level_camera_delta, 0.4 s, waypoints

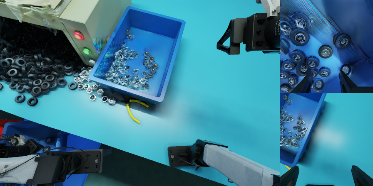R 256 247 229, -4 89 46, 100 2 6, 92. L -508 738 -45, 3 100 -1, 61 -1 79, 49. Camera 554, 3 93 36, 100 -3 0

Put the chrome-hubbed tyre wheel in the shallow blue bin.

R500500500500500500500 L496452502500500503501
